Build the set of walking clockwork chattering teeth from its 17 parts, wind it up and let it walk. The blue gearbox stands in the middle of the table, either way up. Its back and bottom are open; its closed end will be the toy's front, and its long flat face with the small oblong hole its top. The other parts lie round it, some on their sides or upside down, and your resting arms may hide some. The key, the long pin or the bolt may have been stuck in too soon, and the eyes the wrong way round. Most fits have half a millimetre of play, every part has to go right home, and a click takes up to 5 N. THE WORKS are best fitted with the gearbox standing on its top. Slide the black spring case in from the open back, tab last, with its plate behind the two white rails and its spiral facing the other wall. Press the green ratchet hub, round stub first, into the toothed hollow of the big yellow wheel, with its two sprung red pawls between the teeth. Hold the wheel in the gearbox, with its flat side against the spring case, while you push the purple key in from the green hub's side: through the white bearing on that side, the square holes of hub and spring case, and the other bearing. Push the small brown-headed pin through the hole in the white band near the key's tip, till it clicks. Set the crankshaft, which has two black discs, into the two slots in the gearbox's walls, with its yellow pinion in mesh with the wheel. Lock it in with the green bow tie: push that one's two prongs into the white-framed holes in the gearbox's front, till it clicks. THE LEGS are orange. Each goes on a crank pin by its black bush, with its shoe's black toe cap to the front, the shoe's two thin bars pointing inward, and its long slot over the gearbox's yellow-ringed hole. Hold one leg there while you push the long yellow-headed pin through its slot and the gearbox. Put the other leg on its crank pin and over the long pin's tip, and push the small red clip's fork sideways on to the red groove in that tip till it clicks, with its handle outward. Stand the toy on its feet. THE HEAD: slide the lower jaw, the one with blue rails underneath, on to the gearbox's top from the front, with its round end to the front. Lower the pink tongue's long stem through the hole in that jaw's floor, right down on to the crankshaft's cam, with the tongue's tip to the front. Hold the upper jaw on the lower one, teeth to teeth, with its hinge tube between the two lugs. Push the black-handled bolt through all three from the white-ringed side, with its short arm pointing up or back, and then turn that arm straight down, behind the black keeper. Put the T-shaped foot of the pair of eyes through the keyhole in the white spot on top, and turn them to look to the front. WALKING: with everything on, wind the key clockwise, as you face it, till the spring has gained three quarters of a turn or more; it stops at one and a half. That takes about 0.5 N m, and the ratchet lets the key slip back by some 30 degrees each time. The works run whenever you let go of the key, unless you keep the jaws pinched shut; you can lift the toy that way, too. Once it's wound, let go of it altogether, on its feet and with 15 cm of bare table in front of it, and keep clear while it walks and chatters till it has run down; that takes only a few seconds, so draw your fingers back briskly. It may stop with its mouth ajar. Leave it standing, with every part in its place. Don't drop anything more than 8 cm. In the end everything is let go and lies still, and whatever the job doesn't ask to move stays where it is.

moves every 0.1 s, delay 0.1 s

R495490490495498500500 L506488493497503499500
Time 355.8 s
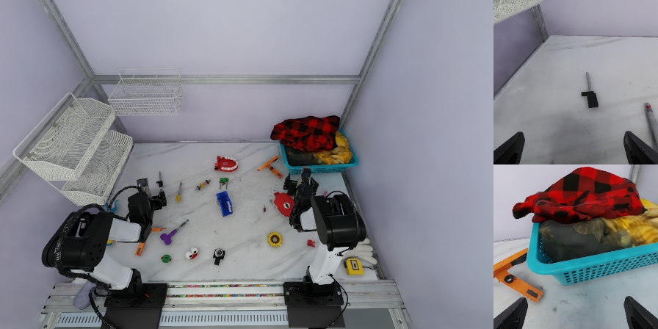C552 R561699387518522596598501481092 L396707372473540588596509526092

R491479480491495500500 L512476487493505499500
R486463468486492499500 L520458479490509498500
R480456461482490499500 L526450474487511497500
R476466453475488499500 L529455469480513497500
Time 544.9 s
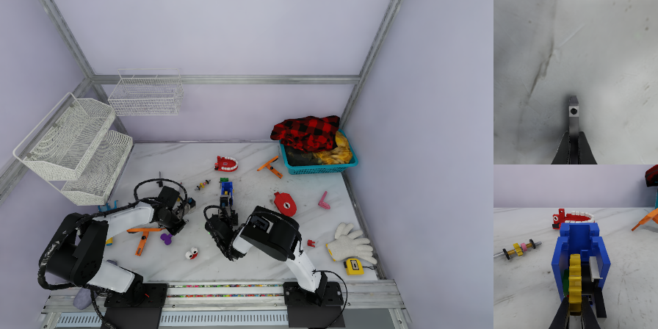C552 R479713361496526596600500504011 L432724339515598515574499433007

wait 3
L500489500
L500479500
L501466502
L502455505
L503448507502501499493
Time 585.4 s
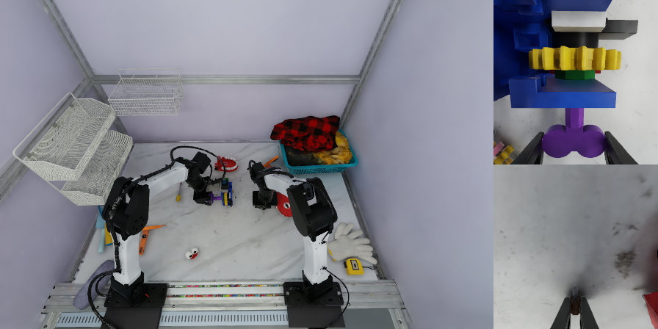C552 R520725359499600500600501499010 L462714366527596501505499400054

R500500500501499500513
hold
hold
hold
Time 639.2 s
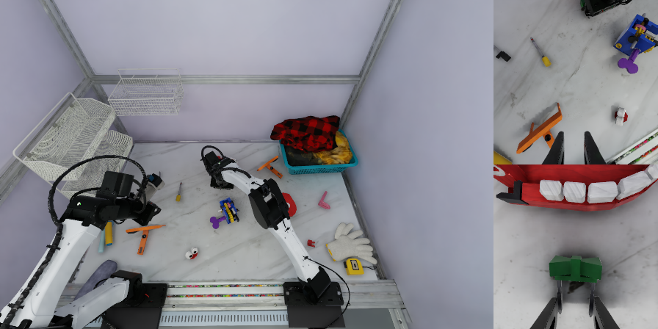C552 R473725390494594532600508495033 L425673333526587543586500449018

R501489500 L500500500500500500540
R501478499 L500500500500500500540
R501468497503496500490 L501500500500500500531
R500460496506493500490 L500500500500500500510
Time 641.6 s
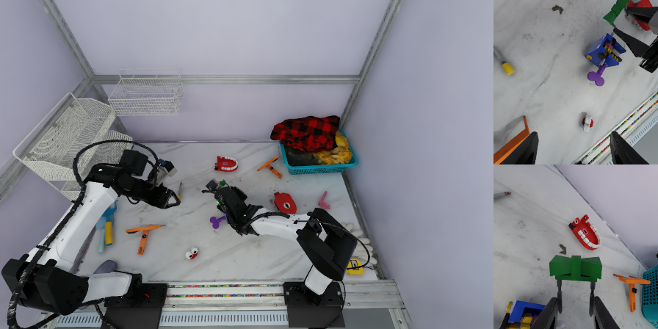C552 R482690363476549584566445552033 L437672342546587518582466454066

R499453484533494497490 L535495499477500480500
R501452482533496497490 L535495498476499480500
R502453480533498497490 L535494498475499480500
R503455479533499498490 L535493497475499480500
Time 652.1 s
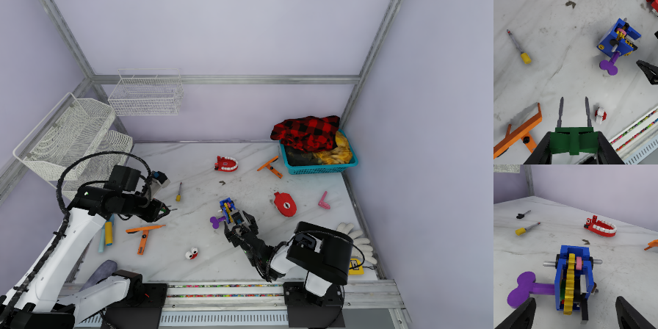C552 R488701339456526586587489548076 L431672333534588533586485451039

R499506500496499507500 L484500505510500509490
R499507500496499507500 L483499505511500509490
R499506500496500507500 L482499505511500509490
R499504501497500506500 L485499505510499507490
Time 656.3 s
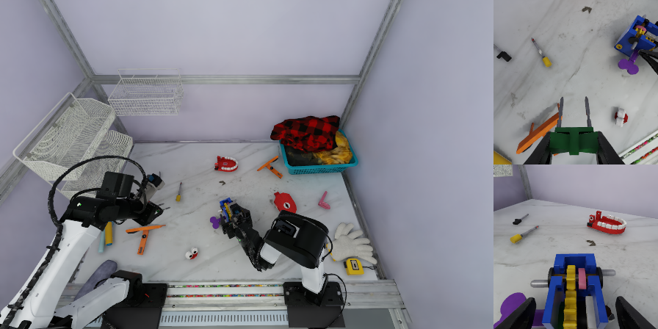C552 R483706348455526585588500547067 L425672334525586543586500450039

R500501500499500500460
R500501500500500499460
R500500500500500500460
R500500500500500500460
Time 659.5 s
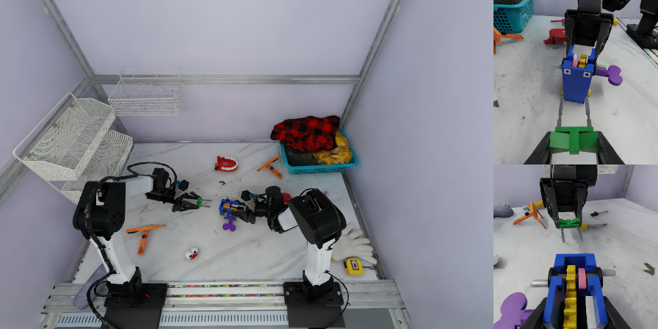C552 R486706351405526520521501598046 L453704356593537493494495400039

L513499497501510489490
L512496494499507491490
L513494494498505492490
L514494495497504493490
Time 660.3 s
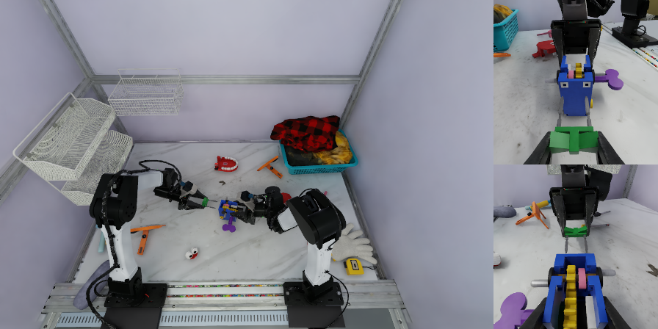C552 R485706351405526519520502598046 L459705356594530482481502402039

L506497499496500495490
L506496499496500495490
L506496499496500495490
L506496498496500496490
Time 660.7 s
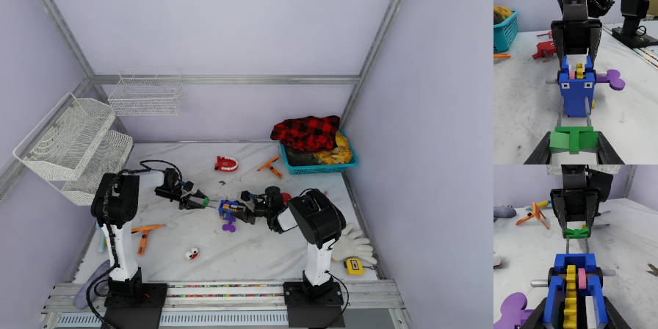C552 R485706351405526519520502598046 L459705357594529482481502402039

L505497498496500497490
L503499499496500498490
L501500499497500499490
hold
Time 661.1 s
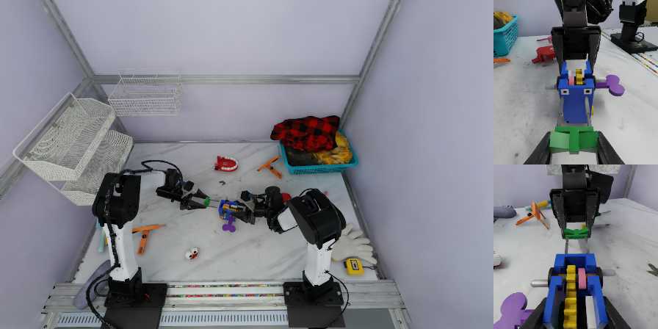C552 R485706351405526519520502598046 L461705356595526481481500402039

hold
hold
hold
hold
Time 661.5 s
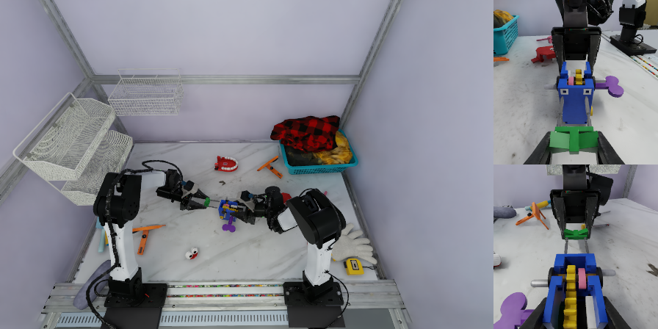C552 R485706351405526519520502598046 L461705356595525481481499402039

hold
L501499500
L501498499502502501490
L502498499
L502499498
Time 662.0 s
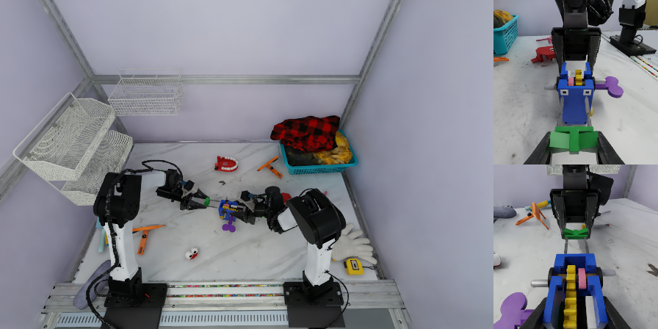C552 R485706351405526519520502598046 L461704356595525481480498402039

L502502497
L502502497
L503502497
L503502497
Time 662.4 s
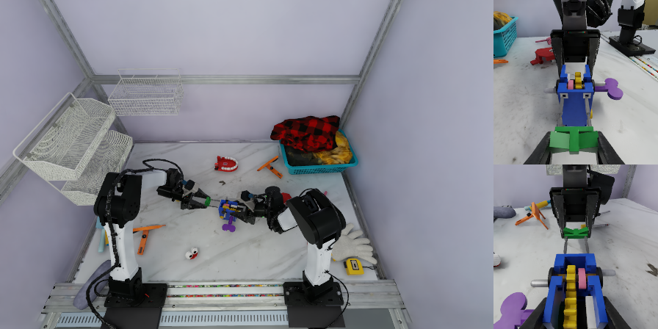C552 R485706351405526519520502598046 L462704356595525480479499402039

R500499500 L504502497
R499498500501499500490 L503502497
R499498500 L502501496
L501500497
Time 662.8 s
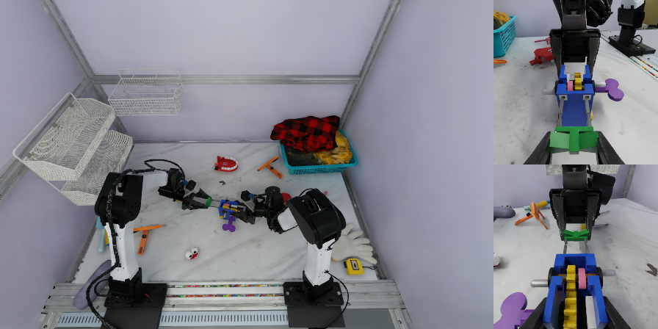C552 R485706351405526519521502598046 L463704356595525479479499402039

L500500497
R499498500 L500499497
L500499497
R499498500 L500499498
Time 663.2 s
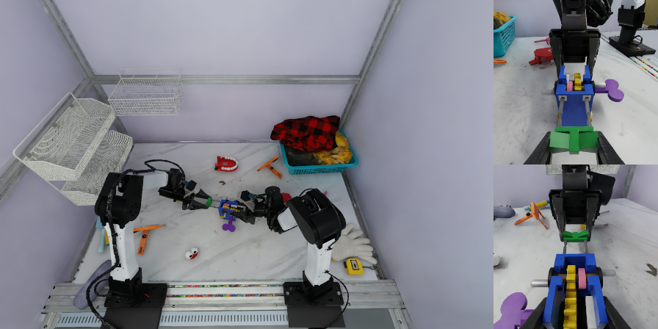C552 R485706351405526520521502598046 L463704356595525480479499402039

hold
hold
hold
L500501498
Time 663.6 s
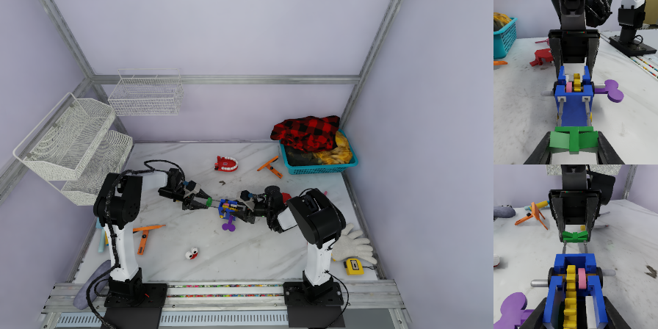C552 R485706351405526519520501598046 L463704355595525480479500402039

L500501499
hold
hold
hold
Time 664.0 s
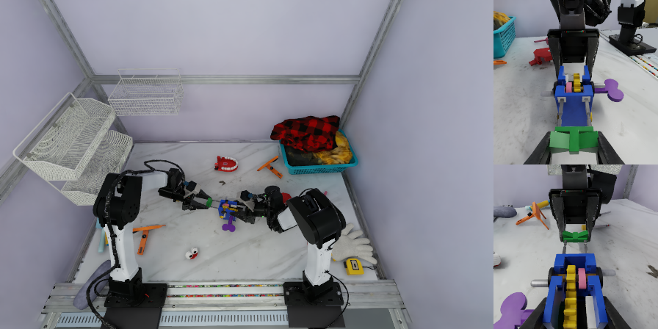C552 R485706351405526518519501598046 L463704355594526480479500402039

L502501499
L505501499
L508500498
L509500498
L510500499
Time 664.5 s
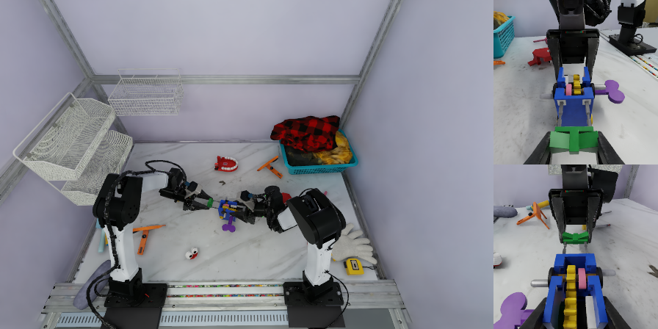C552 R485706351405526518519502598046 L465704355594526480479500402039

L510500500
L510500500
L510500500
L510500500
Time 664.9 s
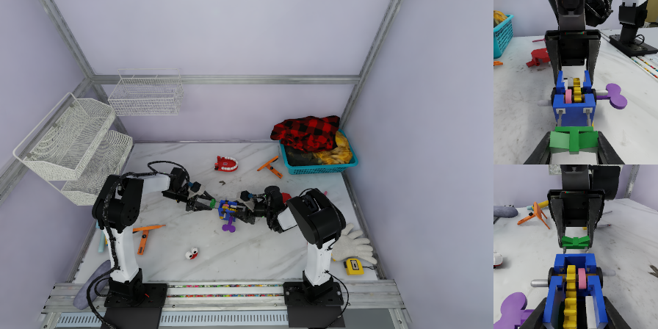C552 R485706351405526518519502598046 L467704354594527480479499402039

L511500500
L511500500501499498490
L511499500
L508499500
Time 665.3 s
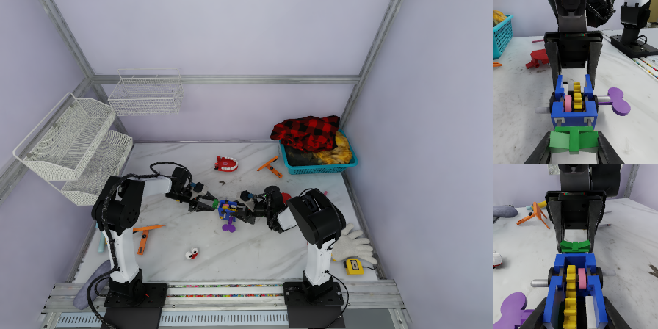C552 R485706351405526518519502598046 L470704353594527480480499402039

L506499501
L503499501
L502499501
hold
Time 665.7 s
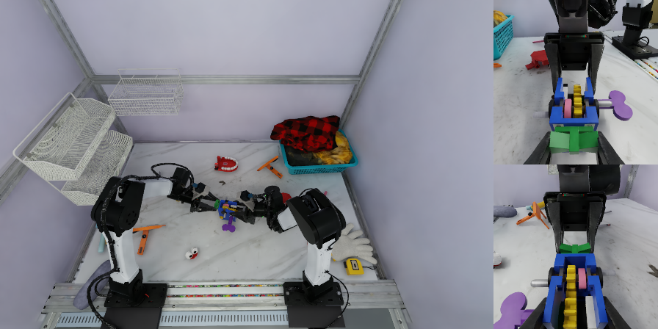C552 R485706351405526518519502598046 L471704353594527481480499402039

hold
R499498499 L502499499
R497496499502499501490 L504498497500502498490
R496495499 L505497496
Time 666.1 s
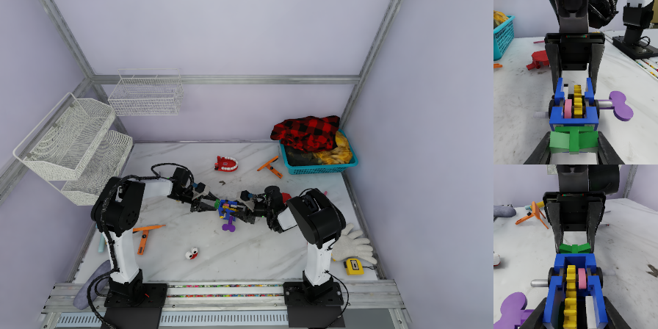C552 R485706351405526519520501598046 L472704353595527481481500402039

R495494499503499502490 L506497495500503498490
R494493498503498502490 L507496494500503497490
R493492498504498502490 L509495493500504497490
R492490498504497503490 L510495491500504497490
R491489498505497503490 L512494490499505496490
R491489498505497503490 L511494490499505496490
R491489498505497503490 L511494490500505496490
R491489498505497503490 L511494490500505496490
R491489498505497503490 L511494491499505496490
R491489498505497503490 L511494490499505496490
R491489498505497503490 L511494490499505496490
R491489498505497503490 L511494491500505496490
R491489498505497503490 L512494491500505496490
R491489498505497503490 L512494491500505496490
R491489498505497503490 L511494491500505496490
R493491499504498502490 L509495493500504497490
R495493499503498502490 L507496494499503498490
R496495499502499502490 L505497496500502498490
R498496499501500501490 L503498498
R500498500 L500499500500501499490
R501499500 L500499500
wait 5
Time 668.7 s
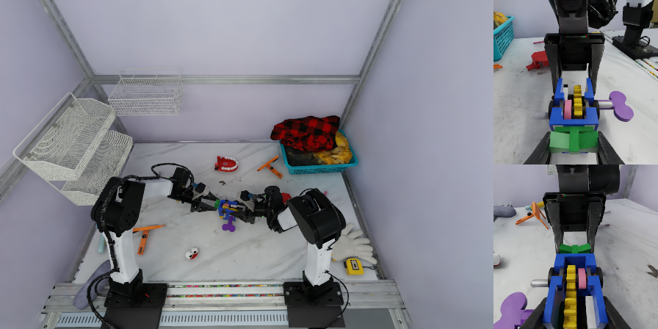C552 R485706351405526519520501598046 L472704353595527481480500402039

hold
hold
R499501498
R499501498
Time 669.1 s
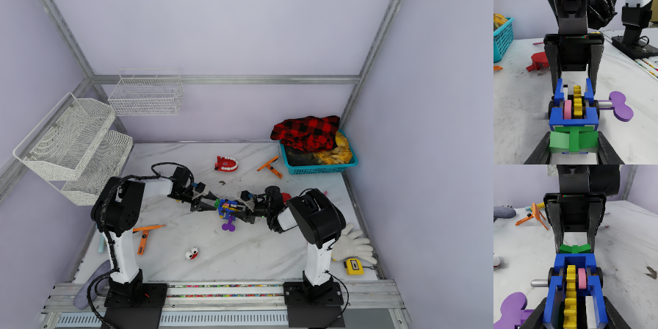C552 R485706351405525519520500598046 L472703353594527481480501402039

R500502499
L500502500
L500502500
R499502499 L500502500
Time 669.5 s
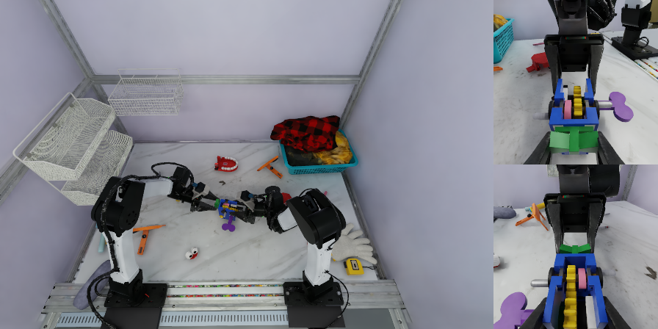C552 R485705351405525519520500598046 L472703353595526480480501402039

R499502499 L500502500
hold
hold
hold
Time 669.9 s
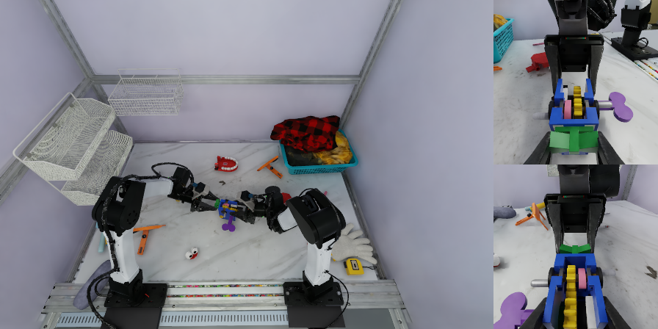C552 R485706351405525519520501598046 L472704353595525480479500402039

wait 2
L500500500500499501514
L499500500500499501512
L500500500500499501511
R500502499 L499501500
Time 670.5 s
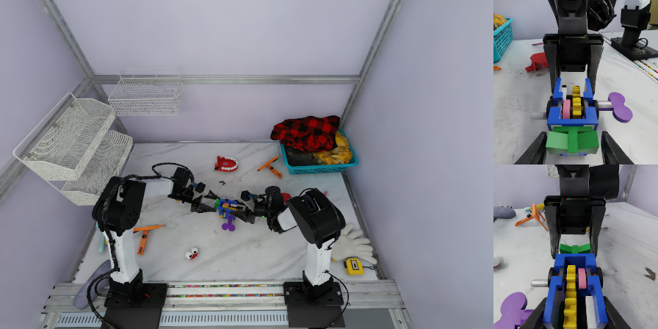C552 R485705351405524519520499598046 L472704353595525480479500402050

R501504498497500499490
R501504498497500498490
R501504498497500498490 L499499502
R501503498497500499490 L499498502
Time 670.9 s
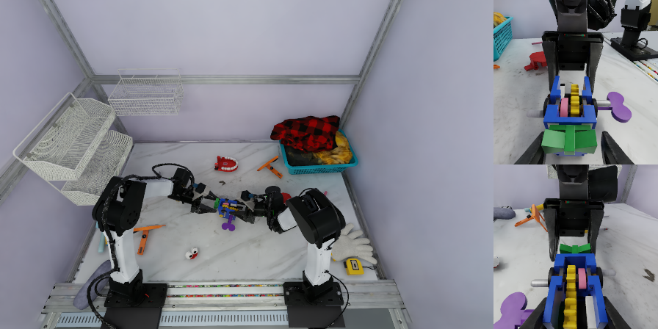C552 R485705351405524519520499598046 L472704353595525480480499402050

R500502499 L499498501
L499498501
L499498501
L499498501
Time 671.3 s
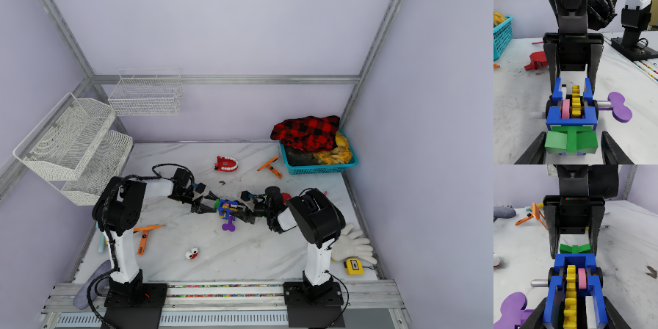C552 R485706351405525519520501598046 L472704353595525480480498402050

L499498501
L500498501
hold
hold
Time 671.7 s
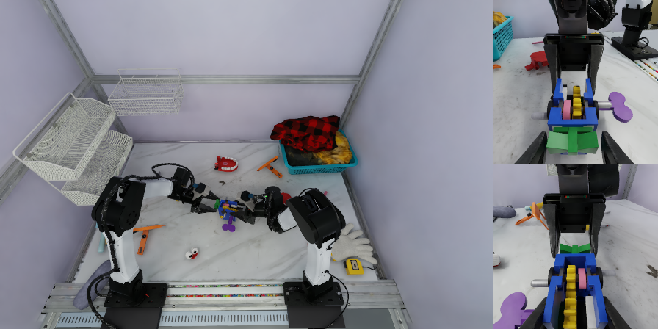C552 R485706351405525519520501598046 L472704353595526480480499402050

hold
hold
R500500500
R500502500
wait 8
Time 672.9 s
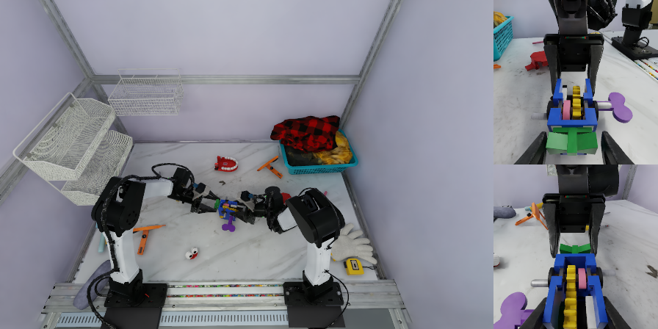C552 R485706351405525519520501598046 L472704353595526481480499402050

R500501500500500499516
R500501499500500499516
R500501499500500499515
R501505498
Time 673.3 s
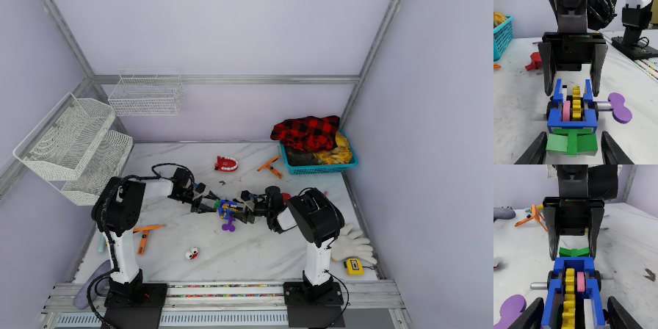C552 R485705352405523519520499598061 L472704353595526481480499402050

R502507497497500498500
R502507498497500498500
R502507498497500498500
R502506498497500498500
R502505498497501499500
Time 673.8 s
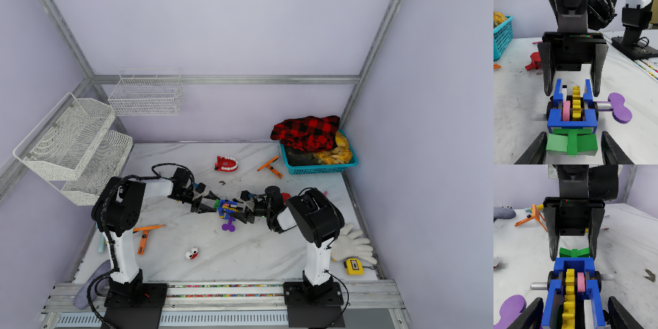C552 R485705351405524519519499598061 L472704353595526481480499402050

R501503499
R501502499
R501502499
R501502499
hold
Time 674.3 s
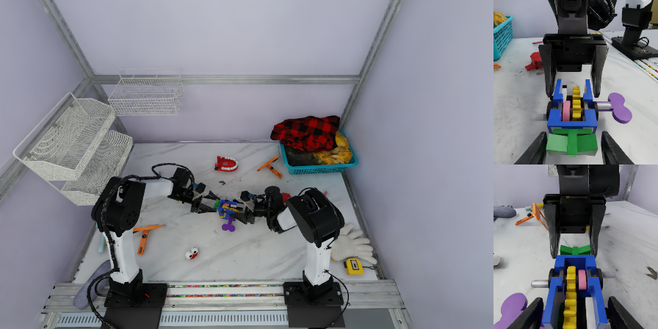C552 R485706351405525519519500598061 L472704353595526481480499402050

hold
hold
hold
hold
